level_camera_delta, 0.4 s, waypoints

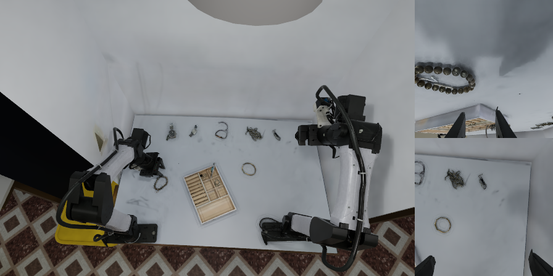R 348 673 369, -3 88 47, 100 2 4, 92. L -205 928 334, 43 90 -3, 16 -4 99, 28. Camera 980, -1 88 47, 100 1 0

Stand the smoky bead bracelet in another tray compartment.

R500500500 L498509493497498501499
